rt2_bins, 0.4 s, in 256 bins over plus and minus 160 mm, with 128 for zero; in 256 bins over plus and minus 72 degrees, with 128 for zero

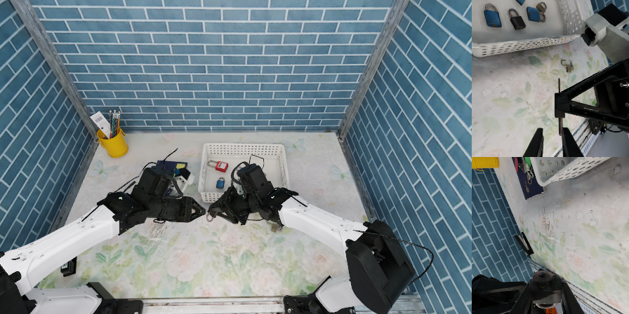R 252 -4 162, 19 76 -63, -32 -56 -77, 31. L 237 44 181, 27 -69 -68, -32 -73 61, 20. Camera -130 -51 868, 64 -2 -77, -1 -100 1

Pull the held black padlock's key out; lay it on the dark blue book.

0 128 130 130 87 85 192 255 139 123 133 127 130 130 199
